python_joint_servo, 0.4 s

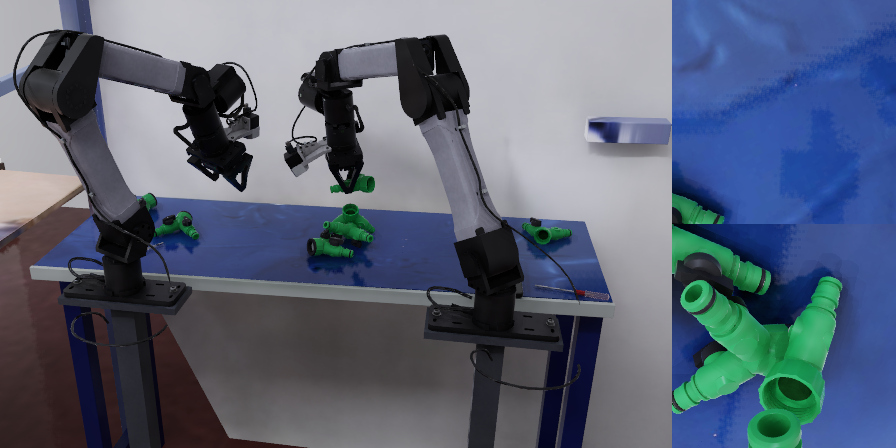R joints 46 121 110 -74 10 -63, 320 -22 124, 16 -6 -98, 94 32 14, 23. L joints -25 69 50 -43 -6 3, 271 207 138, 46 -9 -88, -42 -90 -13, 67. Camera -1010 -241 610, 91 16 -39, 18 -98 0
right.servo_j([0.796, 2.119, 1.920, -1.288, 0.177, -1.103])
right.gripper.move(0.023)
left.servo_j([-0.445, 1.205, 0.872, -0.751, -0.100, 0.051])
left.gripper.move(0.067)

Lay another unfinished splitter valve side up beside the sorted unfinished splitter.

right.servo_j([0.484, 1.892, 1.596, -1.191, 0.188, -0.979])
right.gripper.move(0.000)
left.servo_j([-0.802, 1.463, 1.108, -0.869, -0.025, -0.003])
